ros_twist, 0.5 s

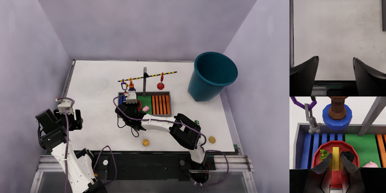R 341 78 106, 94 1 -33, 3 -100 4, 12. L 186 365 202, 76 -1 -65, 0 -100 1, 63. Camera -116 20 987, 49 -2 -87, 0 -100 2

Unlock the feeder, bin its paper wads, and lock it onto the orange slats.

right_twist: {linear: {x: 0.000, y: 0.001, z: 0.002}, angular: {x: 0.01, y: -0.01, z: 0.00}}
right_gripper: {position: 0.000}
left_twist: {linear: {x: 0.000, y: 0.000, z: 0.000}, angular: {x: 0.00, y: 0.00, z: 0.00}}
left_gripper: {position: 0.064}
